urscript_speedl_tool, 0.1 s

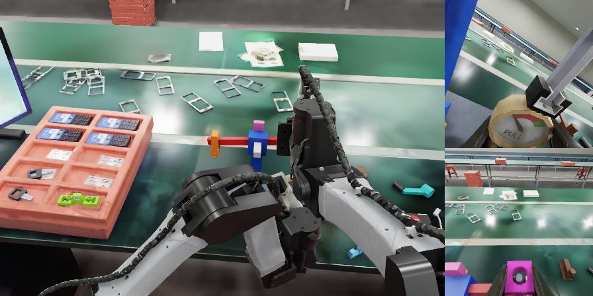R 160 460 625, 12 24 96, 99 -3 -12, 26. L 168 646 625, 7 -3 100, 84 -54 -8, 58. Camera 730, 0 64 76, 100 0 0

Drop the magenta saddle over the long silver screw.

speedl(in_tool([-0.010, 0.000, 0.001, 0.00, 0.00, 0.00]), a=5) # right
rq_move(255) # right
speedl(in_tool([0.000, 0.000, 0.000, 0.00, 0.00, 0.00]), a=5) # left
rq_move(209) # left
